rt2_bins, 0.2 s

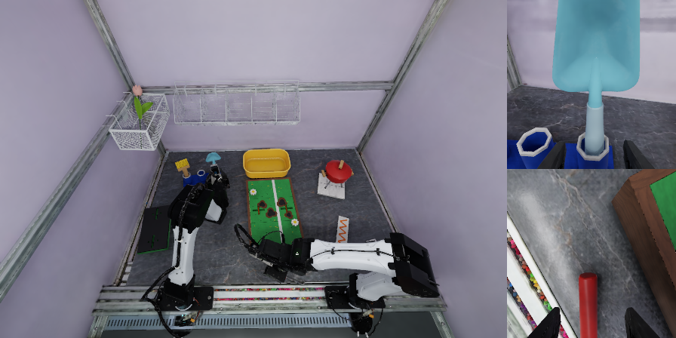R 95 -10 59, 14 26 -95, 91 -42 2, 50. L 513 238 94, 97 26 -2, 26 -97 -1, 47. Camera -118 54 877, 64 0 -77, -1 -100 -1

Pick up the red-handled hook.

0 129 130 119 128 129 128 118 128 128 128 128 128 128 122
